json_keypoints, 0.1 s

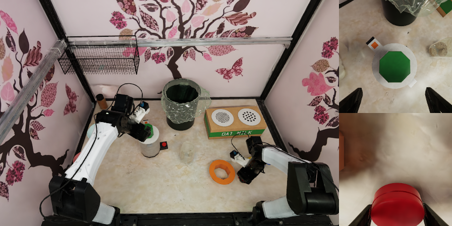R 202 -317 17, -1 0 -100, 61 -79 0, 67. L 342 190 234, 42 -29 -86, -57 -82 0, 91. Camera -132 62 905, 65 0 -76, -2 -100 -1
{"right": {"points": [203.7, -316.1, 137.1, 175.6, -282.4, 17.4, 228.6, -350.9, 16.9]}, "left": {"points": [291.4, 225.2, 337.0, 310.2, 144.3, 234.1, 373.3, 236.1, 233.7]}}

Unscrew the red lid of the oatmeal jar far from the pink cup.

{"right": {"points": [203.5, -316.1, 137.3, 187.8, -298.4, 17.5, 215.8, -334.6, 17.2]}, "left": {"points": [296.3, 221.0, 329.3, 315.3, 140.0, 226.4, 378.4, 231.8, 226.1]}}
